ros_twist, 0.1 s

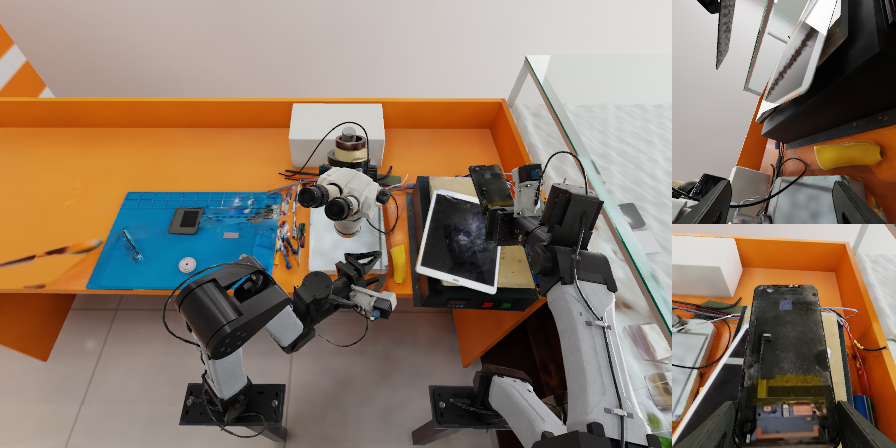R 317 -290 253, 83 3 -56, 6 -100 2, 71. L 262 -48 119, 60 -80 -8, -37 -18 -91, 70. Camera -121 39 841, 57 1 -82, 1 -100 -1

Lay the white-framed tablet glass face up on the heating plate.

right_twist: {linear: {x: -0.082, y: 0.115, z: -0.020}, angular: {x: -0.04, y: 0.10, z: 0.14}}
right_gripper: {position: 0.060}
left_twist: {linear: {x: 0.019, y: 0.063, z: -0.004}, angular: {x: -0.23, y: 0.33, z: 0.35}}
left_gripper: {position: 0.070}
